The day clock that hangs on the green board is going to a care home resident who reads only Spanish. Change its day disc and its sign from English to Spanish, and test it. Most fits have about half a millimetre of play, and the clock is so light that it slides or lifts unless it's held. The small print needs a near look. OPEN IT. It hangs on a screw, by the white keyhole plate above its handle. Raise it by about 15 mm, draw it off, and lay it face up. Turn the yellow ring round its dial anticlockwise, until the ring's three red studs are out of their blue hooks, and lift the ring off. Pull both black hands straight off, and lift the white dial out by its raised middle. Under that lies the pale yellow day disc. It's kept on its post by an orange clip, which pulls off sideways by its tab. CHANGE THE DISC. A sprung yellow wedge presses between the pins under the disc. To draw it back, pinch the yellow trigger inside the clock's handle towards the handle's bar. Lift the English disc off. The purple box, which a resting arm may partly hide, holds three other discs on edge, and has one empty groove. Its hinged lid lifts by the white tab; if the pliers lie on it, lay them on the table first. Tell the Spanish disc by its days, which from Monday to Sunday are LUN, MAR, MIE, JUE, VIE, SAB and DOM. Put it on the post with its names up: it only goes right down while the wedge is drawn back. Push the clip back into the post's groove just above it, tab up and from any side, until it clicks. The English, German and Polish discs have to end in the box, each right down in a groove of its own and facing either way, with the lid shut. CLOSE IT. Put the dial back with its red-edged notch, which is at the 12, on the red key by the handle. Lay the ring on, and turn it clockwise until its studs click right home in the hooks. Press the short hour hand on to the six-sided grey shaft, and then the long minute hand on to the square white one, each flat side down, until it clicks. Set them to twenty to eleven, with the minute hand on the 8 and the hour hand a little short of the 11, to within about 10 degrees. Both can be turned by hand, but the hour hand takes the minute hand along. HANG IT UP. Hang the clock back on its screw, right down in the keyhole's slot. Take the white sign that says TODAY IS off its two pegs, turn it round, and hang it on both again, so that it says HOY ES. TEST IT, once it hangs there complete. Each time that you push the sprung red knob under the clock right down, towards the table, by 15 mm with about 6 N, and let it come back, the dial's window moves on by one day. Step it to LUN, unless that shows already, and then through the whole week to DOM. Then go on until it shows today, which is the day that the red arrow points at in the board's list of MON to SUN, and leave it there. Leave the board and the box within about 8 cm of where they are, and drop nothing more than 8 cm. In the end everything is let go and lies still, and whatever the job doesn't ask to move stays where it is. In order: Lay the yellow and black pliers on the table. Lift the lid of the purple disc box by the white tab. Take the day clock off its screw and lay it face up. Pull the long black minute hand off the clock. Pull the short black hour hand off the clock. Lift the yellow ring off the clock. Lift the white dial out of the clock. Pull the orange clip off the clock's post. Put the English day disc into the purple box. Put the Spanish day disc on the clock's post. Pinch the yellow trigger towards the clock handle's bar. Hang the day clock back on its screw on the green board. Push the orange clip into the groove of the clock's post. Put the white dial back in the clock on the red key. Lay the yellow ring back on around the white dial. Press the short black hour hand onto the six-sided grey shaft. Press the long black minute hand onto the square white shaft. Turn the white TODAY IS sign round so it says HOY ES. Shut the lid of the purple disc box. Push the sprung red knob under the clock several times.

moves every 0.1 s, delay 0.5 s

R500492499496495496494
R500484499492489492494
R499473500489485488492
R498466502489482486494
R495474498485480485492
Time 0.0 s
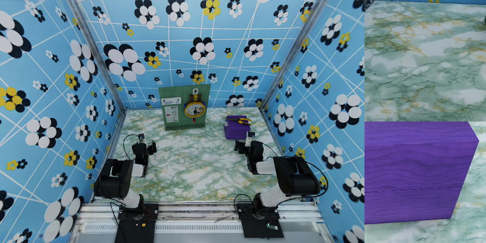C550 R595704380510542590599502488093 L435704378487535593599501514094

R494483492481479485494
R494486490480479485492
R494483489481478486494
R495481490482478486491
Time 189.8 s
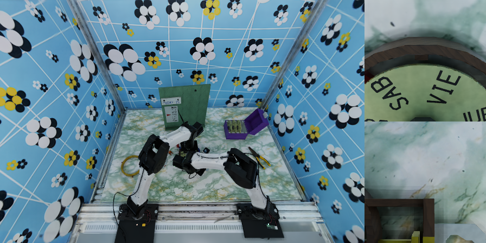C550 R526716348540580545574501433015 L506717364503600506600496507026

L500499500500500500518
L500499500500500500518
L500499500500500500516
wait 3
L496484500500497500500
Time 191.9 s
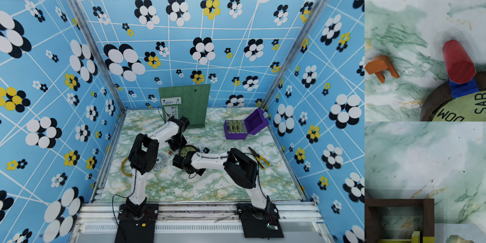C550 R525716348540580545574501433015 L487710366498600501589501545039

R500501498 L494490505504490497500
R500501498 L493490504504490498500
R500501498 L493490504504490498500
R500501498 L494490504504491498500
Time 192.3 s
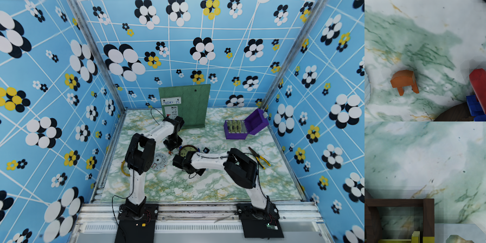C550 R525716348540580546574501433015 L480712368498600502579501562039

R500501498 L494489504504491498500
R500501498 L493489504504491498500
R500501498 L495489503504493498500
R500501498 L498489502504495498500
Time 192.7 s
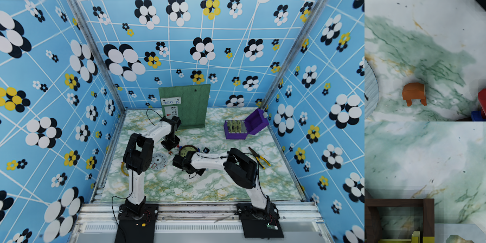C550 R525716348540580546574501433015 L477712369498600502572500569039

R500501498 L501488502504497498500
R500501498 L502488502504498498500
R500501498 L502488502504499498500
R500501498 L502488502504499498500
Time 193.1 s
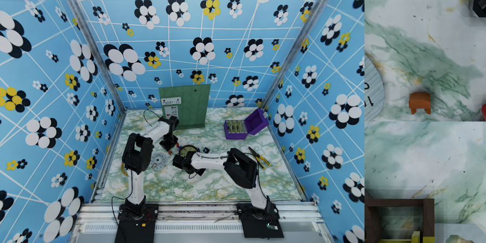C550 R525716348540579546574501433015 L475713369497600502567500574039

R500501498 L502490501503499498500
R500501498 L501494501
R500501498
R500501498
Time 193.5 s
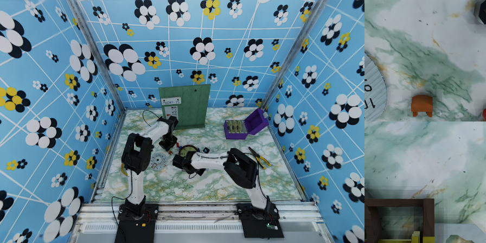C550 R525716348540579546574501433015 L474713369498600503565499576039

R500501498
R500501498
R500501498
R500501498 L500503497499501500500
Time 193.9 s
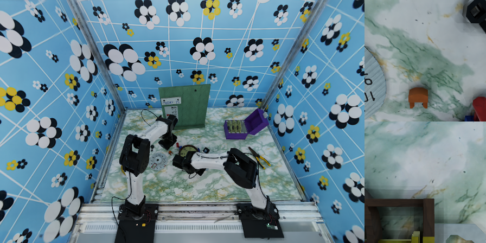C550 R525716348540579546574501433015 L474710370499600506565496576039

R500501497 L500506495499502500500
R500501497 L499507494500504500500
R500501498 L500504497501504500500
R500501498 L502500500502503500500
R500501497 L503496503502503499500
R500501497 L502496503502503499500
R500501497 L501496502502502500500
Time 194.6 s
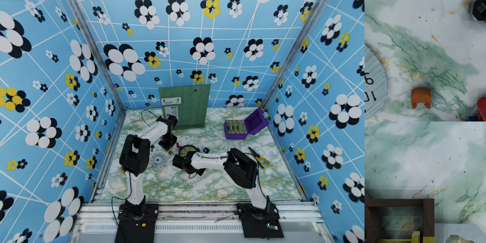C550 R525716348540579546574501433015 L474711369499600505565496576039

R500501497 L502496502502503500500
R500501497 L502496501
R500501497 L500498501
R501501497 L500499501
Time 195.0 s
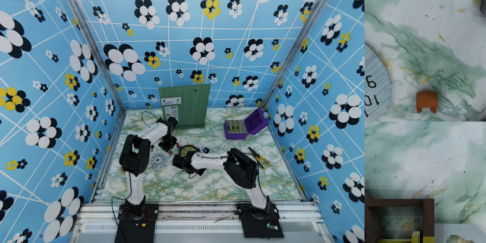C550 R525716348540579546574501433015 L474713368499600504565497576039

R501501497
R500501497
R501501497 L500508501
R501501497 L500513501500499500500
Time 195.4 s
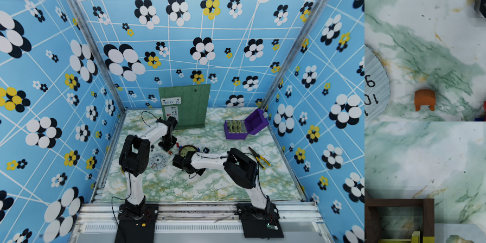C550 R525716348540579546574501433015 L474712368500600505566496575039

R501501497 L499518500
R501501497 L499520499
R501501497 L499518500
R501501497 L500517500
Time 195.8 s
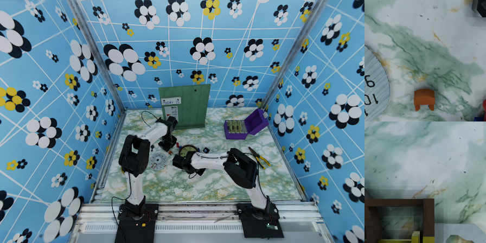C550 R525716348540579546574501433015 L474712368500600506567496575039

R501501497 L499518500
R500501497 L499520498497498501500
R501501497 L498522498497498502500
R500501497 L498522497497498502500
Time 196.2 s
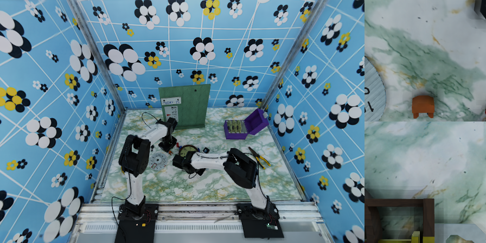C550 R525716348540579546574501433015 L474714369500600507567494574039

R501501497 L498520497497498502500
R501501497 L498516497497498502500
R501501497 L498514497497499502500
R501501497 L498514496496499502500
